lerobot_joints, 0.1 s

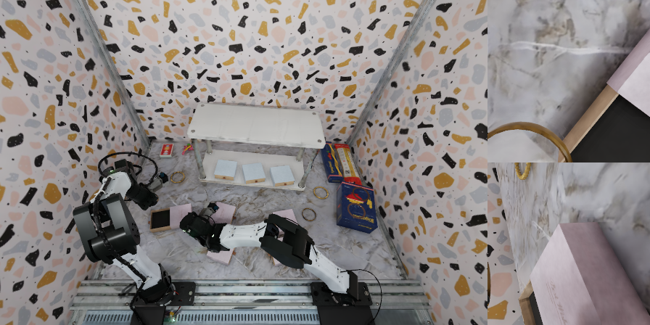R joints 71 139 96 8 25 97, 268 268 47, 64 57 -52, -27 -46 -84, 1. L joints 25 99 70 -53 13 65, 319 407 84, 21 -17 -96, -65 -76 -1, 4. Camera -117 52 870, 64 -2 -77, -1 -100 2
{"right_j1.pos": 71.2, "right_j2.pos": 139.5, "right_j3.pos": 96.0, "right_j4.pos": 8.2, "right_j5.pos": 24.7, "right_j6.pos": 97.3, "right_grip.pos": 2, "left_j1.pos": 24.6, "left_j2.pos": 99.1, "left_j3.pos": 69.6, "left_j4.pos": -53.4, "left_j5.pos": 13.3, "left_j6.pos": 65.0, "left_grip.pos": 4}

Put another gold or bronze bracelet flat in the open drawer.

{"right_j1.pos": 71.2, "right_j2.pos": 140.6, "right_j3.pos": 95.3, "right_j4.pos": 5.3, "right_j5.pos": 23.8, "right_j6.pos": 97.1, "right_grip.pos": 3, "left_j1.pos": 25.6, "left_j2.pos": 91.6, "left_j3.pos": 63.4, "left_j4.pos": -56.0, "left_j5.pos": 12.4, "left_j6.pos": 69.1, "left_grip.pos": 0}
